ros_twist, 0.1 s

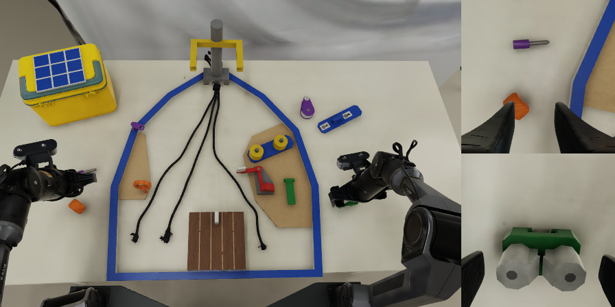R 259 -359 32, -3 0 -100, 16 -99 -1, 90. L 261 352 151, 35 7 -93, 21 -98 0, 30. Camera 9 14 857, 42 -5 -90, -2 -100 5

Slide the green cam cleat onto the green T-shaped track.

right_twist: {linear: {x: 0.000, y: 0.004, z: -0.029}, angular: {x: 0.00, y: 0.00, z: 0.00}}
right_gripper: {position: 0.090}
left_twist: {linear: {x: 0.000, y: 0.000, z: 0.000}, angular: {x: 0.00, y: 0.00, z: 0.00}}
left_gripper: {position: 0.030}
